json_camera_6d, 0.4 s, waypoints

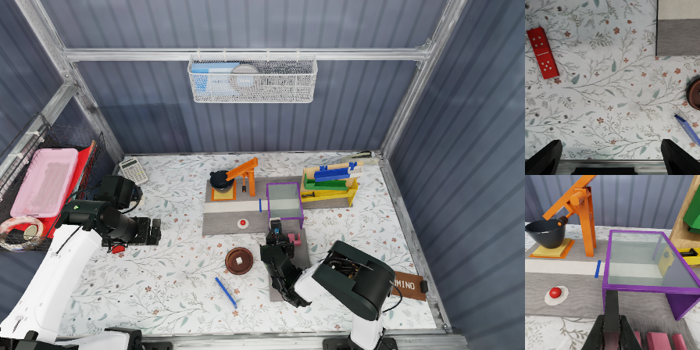R 37 182 926, -8 -58 81, 100 -8 4, 10. L -329 167 778, -1 37 93, 100 -1 1, 88. Camera 925, -1 -63 -78
{"right": {"position": [0.037, 0.182, 0.926], "rotation": [-0.047, -0.811, -0.584, 0.996, -0.084, 0.036], "gripper": 0.010}, "left": {"position": [-0.329, 0.167, 0.778], "rotation": [-0.017, -0.927, 0.374, 1.000, -0.014, 0.012], "gripper": 0.088}}

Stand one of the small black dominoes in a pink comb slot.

{"right": {"position": [0.043, 0.186, 0.934], "rotation": [-0.019, -0.811, -0.585, 0.999, -0.043, 0.027], "gripper": 0.003}, "left": {"position": [-0.329, 0.167, 0.778], "rotation": [-0.019, -0.927, 0.375, 1.000, -0.016, 0.011], "gripper": 0.088}}
